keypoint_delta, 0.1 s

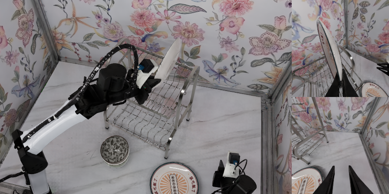R 293 1018 446, 13 38 92, 99 1 -14, 32. L 35 745 619, 82 25 52, 50 12 -85, 5. Camera 1204, 0 80 59, 100 0 0

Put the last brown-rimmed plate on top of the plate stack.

R500500500495500501504500500 L498500499498500505503501495
